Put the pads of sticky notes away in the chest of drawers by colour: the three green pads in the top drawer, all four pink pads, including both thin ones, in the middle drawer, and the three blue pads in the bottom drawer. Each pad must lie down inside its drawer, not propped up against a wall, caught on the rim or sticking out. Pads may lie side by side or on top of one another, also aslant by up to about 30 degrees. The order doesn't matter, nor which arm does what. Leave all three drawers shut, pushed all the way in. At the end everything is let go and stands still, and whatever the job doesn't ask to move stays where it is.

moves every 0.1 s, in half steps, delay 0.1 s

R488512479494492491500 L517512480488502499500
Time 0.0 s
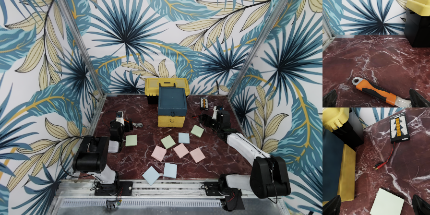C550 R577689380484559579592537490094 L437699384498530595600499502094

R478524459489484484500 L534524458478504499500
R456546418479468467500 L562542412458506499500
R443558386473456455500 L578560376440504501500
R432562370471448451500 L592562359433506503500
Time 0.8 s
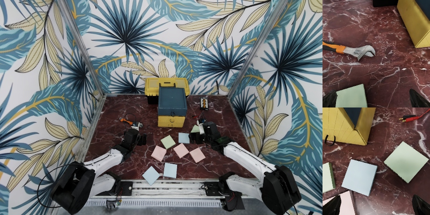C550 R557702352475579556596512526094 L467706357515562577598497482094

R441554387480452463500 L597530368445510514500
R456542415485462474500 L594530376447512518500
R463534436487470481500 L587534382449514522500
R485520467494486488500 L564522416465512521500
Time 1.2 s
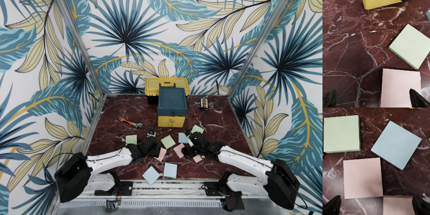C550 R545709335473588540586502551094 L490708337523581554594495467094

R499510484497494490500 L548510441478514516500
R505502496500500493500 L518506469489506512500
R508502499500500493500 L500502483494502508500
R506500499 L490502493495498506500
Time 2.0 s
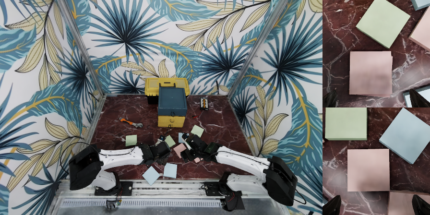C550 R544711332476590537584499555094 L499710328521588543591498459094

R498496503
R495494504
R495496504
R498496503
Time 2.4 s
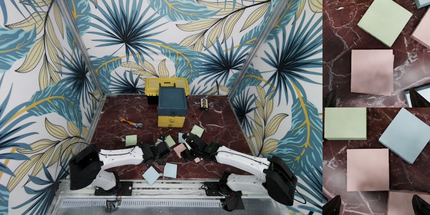C550 R544711332477590537584499555094 L498710327520589542592499460094

hold
hold
R478508513502500504500 L508512513501500498500
R457518528504500505500 L514528525502502497500
R446534537505500506500 L519544529504504495500
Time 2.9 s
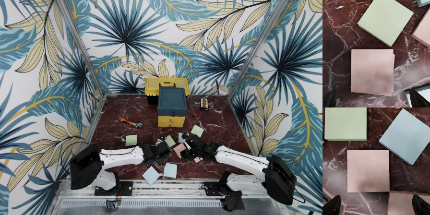C550 R543712332477590537583499555094 L498711328519589542592499460094

R443540540509500512500 L517552530506504492500
R464536526507502510500 L507548515504504495500
R482530511505502506500 L496540505501502498500
R496520502 L498520503
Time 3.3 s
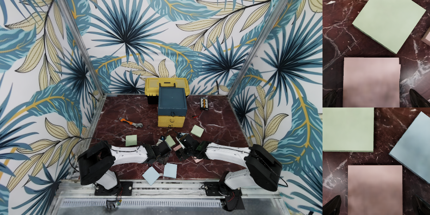C550 R537719336477590537583498556094 L499719331519589542592498461094

R502518497 L498512503
R504512498 L496510502
R505512496 L493510500
R506512495 L491512498
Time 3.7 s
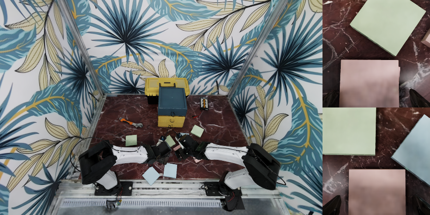C550 R536720337476589538583499556094 L500720331521588542592497461094

R506514495 L491512498
R506510495 L494508498
R502506497
hold
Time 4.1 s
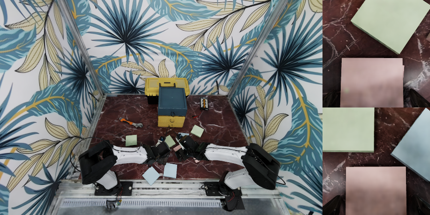C550 R537721336476590538583499556094 L499721331520588542592498460094

hold
hold
hold
hold
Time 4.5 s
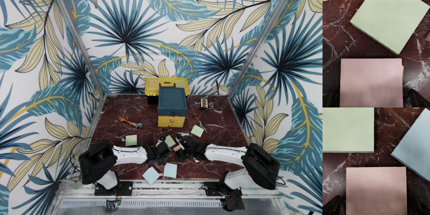C550 R537721336476589538583499555094 L499721331521588542592498460094

R500500500498500499463 L498500499499500502474
R500500500498500499463 L498500499499500502474
R500500500498500499479 L498500499499500502486
R500498500500500500483 L498500499499500502492
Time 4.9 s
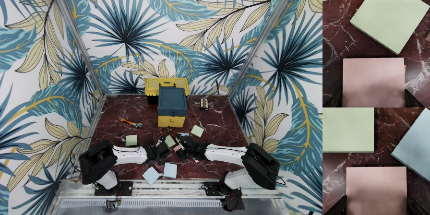C550 R537721336476589538583499555074 L499721331521588542592498460076

R504480495497496498483 L494474498499500504492
R507460490496494495483 L489450494498502506492
R512426487492472494490 L476430492498504506490
R515398486491452496490 L468416493498506503490
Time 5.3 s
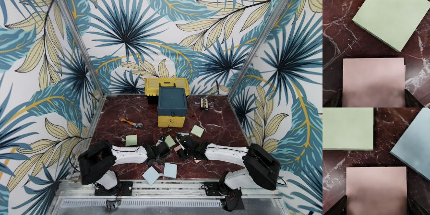C550 R538719335477590536583498556074 L498719330518589541591500459076

R525390503495430504490 L440434498500500500490
R541400515498416506490 L414458502500494500490
R554416518498412506490 L395482505502486497490
R553420516498410506490 L388500504502480497490
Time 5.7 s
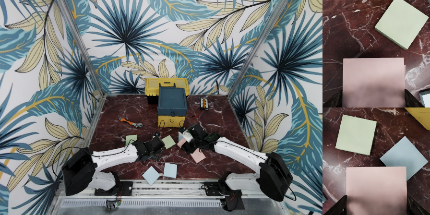C550 R543704341469590530568499574074 L489709332519589542593498462076

R547414517501410508490 L422526508505484496490
R549416518498412509490 L460548510508488493490
R550424517497420508490 L486558505505496496490
R549426514496428509490 L495552504502498497490
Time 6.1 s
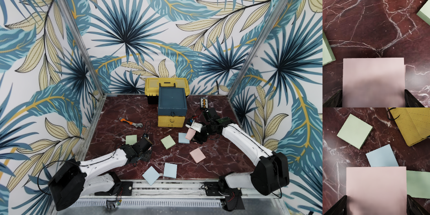C550 R554691351460590519540498592074 L474716331513589543596500471076

R541442512494450508490 L507522510506498495490
R532454514494472505490 L514500515508498493490
R512472497492484507490 L508498509505500496490
R501482486492490507490 L505498506
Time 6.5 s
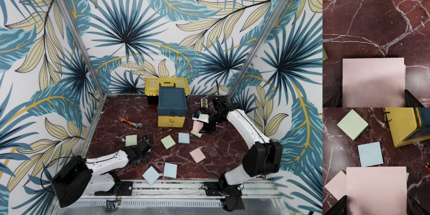C550 R563683360458590513523497597074 L474721331513589543596499472076

R494486478493492510490 L504498505
R492486484496494509490 L502498504
R491486488496496509490 L502498504
R491486488497496510490 L502498504
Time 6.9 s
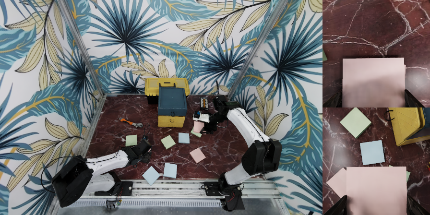C550 R563682359459591510520498598074 L474721331514589544596499472076

R492486491498496509490
R495492494498498506490
R497492498
R498496499
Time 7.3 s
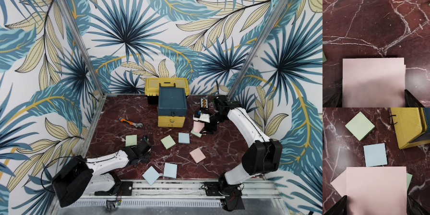C550 R562681358455589508518500598074 L474721331514589544596499472076

hold
hold
hold
L500498500500500500518
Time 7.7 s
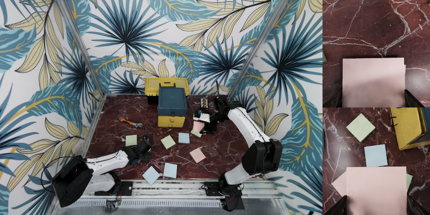C550 R562681358455589508518500598074 L474721332514589544596499472076

L500498500500498500518
L496476499499498502513
L492454497
L505420516510488500500
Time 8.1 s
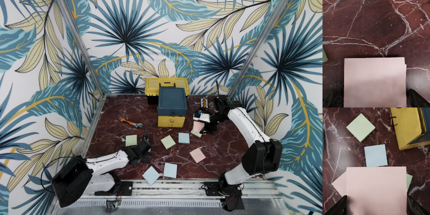C550 R562681358455589508518500598074 L474720331514589544596499472092

L518398536522480497500
L551404562540472490500
L575414580553466485500
L596430588562466483500
